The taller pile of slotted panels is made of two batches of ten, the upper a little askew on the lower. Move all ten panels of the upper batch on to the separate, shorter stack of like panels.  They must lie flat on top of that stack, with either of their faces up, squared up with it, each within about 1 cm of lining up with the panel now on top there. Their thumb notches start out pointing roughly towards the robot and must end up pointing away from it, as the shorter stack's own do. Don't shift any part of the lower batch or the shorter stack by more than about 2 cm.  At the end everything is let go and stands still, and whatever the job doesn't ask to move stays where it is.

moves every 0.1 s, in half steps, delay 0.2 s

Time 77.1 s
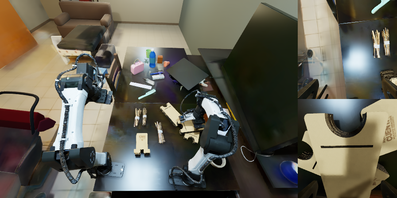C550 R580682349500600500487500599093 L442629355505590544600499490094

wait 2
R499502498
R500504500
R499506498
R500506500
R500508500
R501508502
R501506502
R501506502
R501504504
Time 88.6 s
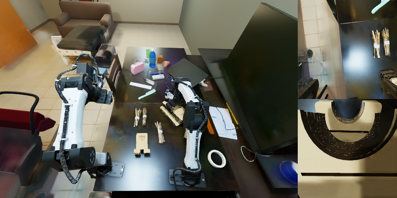C550 R553683378501600493583503555090 L442629355505590544600499490094

R496492514511506501490
R497488511511504501490
R497490511511504501490
R497492509511504501490
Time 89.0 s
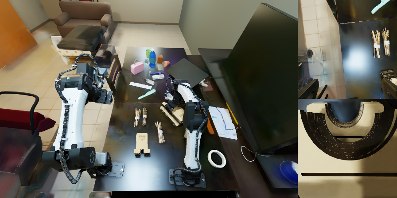C550 R553686379501600494584502554090 L442629355505590544600499490094

R497490511511504501490
R498482513511504501490
R498474513513504500490
R497472511511504501490
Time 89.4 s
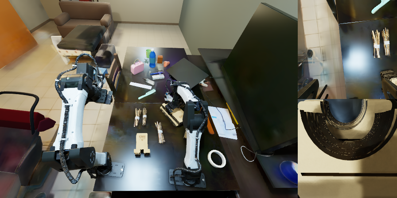C550 R553690378501600493584503554090 L442629355505590544600499490094

R497472509511504501490
R497468509511502501490
R497468509511502501490
R499468509509502501490
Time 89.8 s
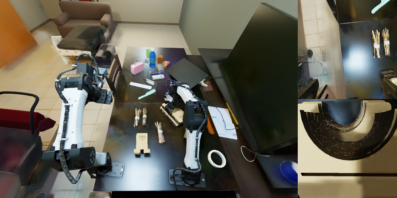C550 R553690379501600494584502554090 L442629355505590544600499490094

R498468507508502499490
R498468507508502499490
R498470507508500499490
R500476506506500500490
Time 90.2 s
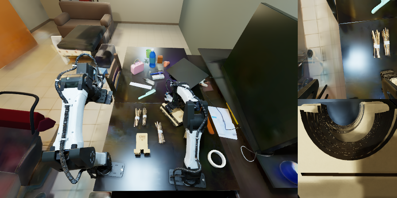C550 R553689379501600495585502553090 L442629355505590544600499490094

R501486504
R503496503
hold
hold
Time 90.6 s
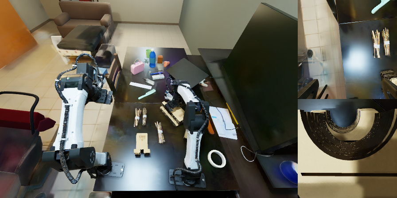C550 R553686380501600498585500553090 L442629355505590544600499490094

hold
R503504497
R503504497
R503504497
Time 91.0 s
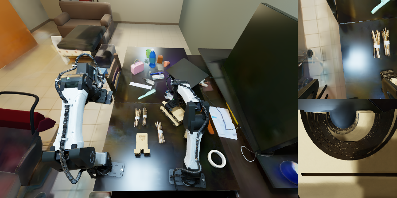C550 R553686380501600499585500553090 L442629355505590544600499490094

R492504494
R483504493
R485512492
R487518494
R492522494
R496528495
R496532495
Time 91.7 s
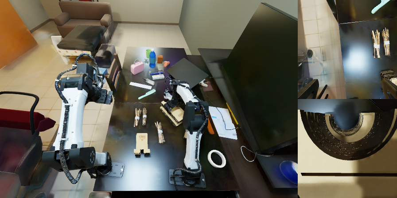C550 R551686380501600499585500553090 L442629355505590544600499490094

R497532497
R496532499
R496532501
R496528501
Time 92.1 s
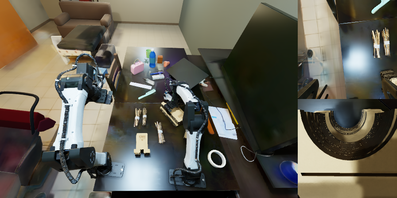C550 R551688379501600498585500553090 L442629355505590544600499490094

R496524501
R496522501
R496520501
R496520499
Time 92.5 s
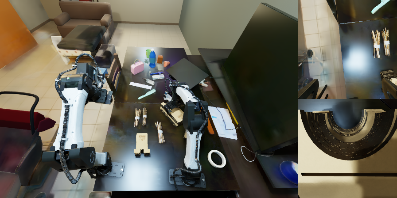C550 R551689379501600498585500553090 L442629355505590544600499490094

R496520499
R496518499
R496512501
R497506503
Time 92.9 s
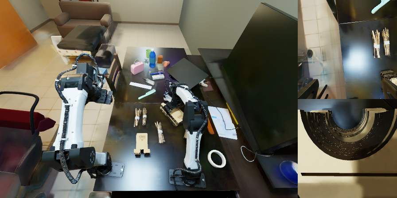C550 R551690379501600498585500553090 L442629355505590544600499490094

R499504503
R502504499
R501504497
R501504497
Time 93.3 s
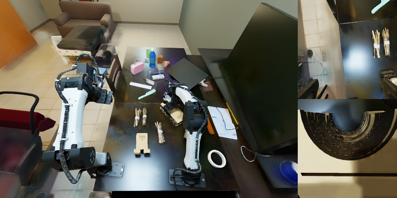C550 R551691379501600499585500553090 L442629355505590544600499490094

R501504497
R501504497
R501504497
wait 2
R502506499
R502508499
R500510500
R500510500
R501510502
R501510502
R501506502500498500514
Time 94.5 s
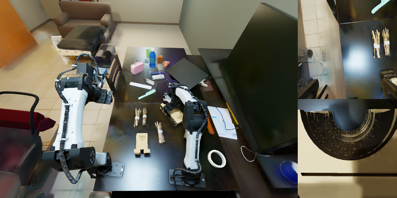C550 R551692379501600498585500553090 L442629355505590544600499490094

R501506502500498500505
R501506502
R501506502
R501506502
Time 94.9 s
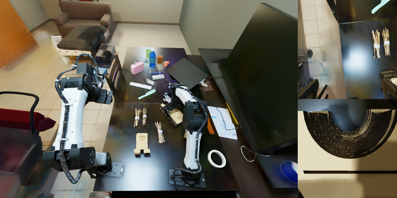C550 R551692379501600498585500553093 L442629355505590544600499490094

R501506502
R501506502
R500506500
R500504500
R502506499
R501504497
R501504497
R501504497
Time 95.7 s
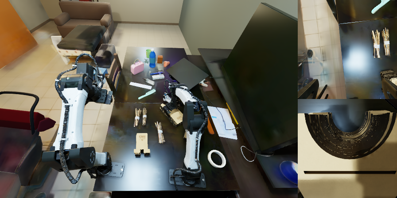C550 R551692379501600499585500553093 L442629355505590544600499490094

R501504497
R501504497
R501504497
R501504497
R501504497
R499504498
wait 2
R501496497
R501490496
R501484496
R500478494
R500474494
R502468493
R502460493
R500454494
R501448496
R501446496
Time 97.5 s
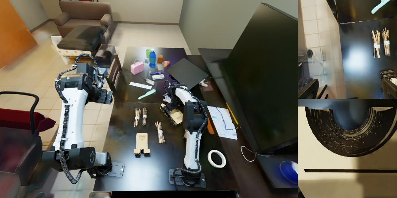C550 R551691379501600498585500553093 L442629355505590544600499490094

R501444496
R501442496
R500438494
R501434491
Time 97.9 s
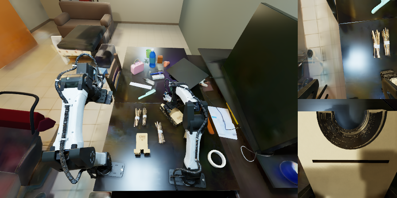C550 R551688379501600498585500553093 L442629355505590544600499490094

R501424491
R501414491
R502408487501500502500
R503408482501500502500
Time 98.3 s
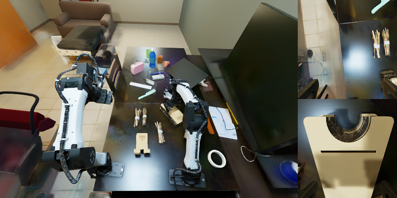C550 R550680381501600500585499553093 L442629355505590544600499490094

R501436477
R501456477
R501472477494500502500
R501474483
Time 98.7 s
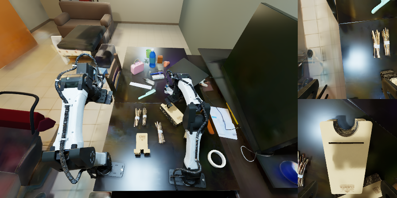C550 R550672381501600502585498553093 L442629355505590544600499490094

R498474488
R499474490
R497480492
R497486492
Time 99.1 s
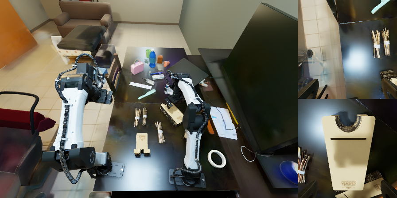C550 R550671380501600500584499554093 L442629355505590544600499490094

R496488495
R497490499
R498492501
R498492501
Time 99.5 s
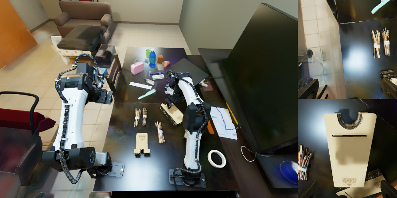C550 R550670378501600499584500554093 L442629355505590544600499490094

R499492503
R501492502
R501492502
R501492502
R498494501
R501494502
R501496502
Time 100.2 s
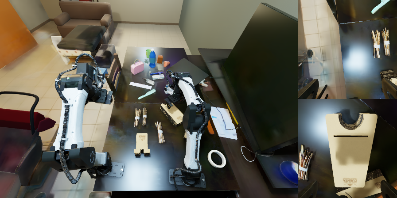C550 R550670378500600499584501554093 L442629355505590544600499490094

hold
hold
hold
hold
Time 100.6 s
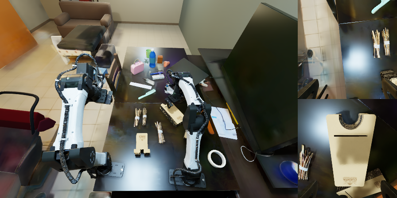C550 R550669378500600500584500554093 L442629355505590544600499490094

hold
hold
hold
hold
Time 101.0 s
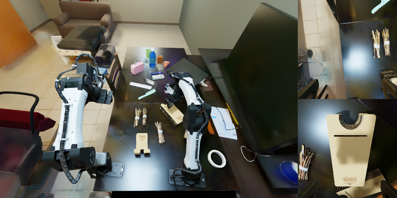C550 R550669378500600500584500554093 L442629355505590544600499490094

hold
hold
hold
hold
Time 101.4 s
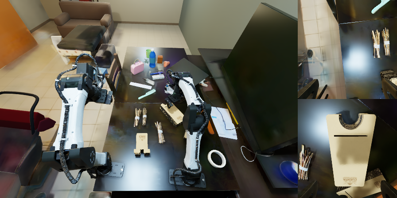C550 R550669378500600500584500554093 L442629355505590544600499490094

hold
hold
hold
hold
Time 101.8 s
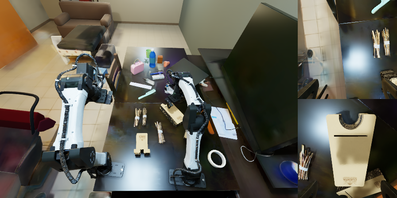C550 R550669378500600500584500554093 L442629355505590544600499490094

done
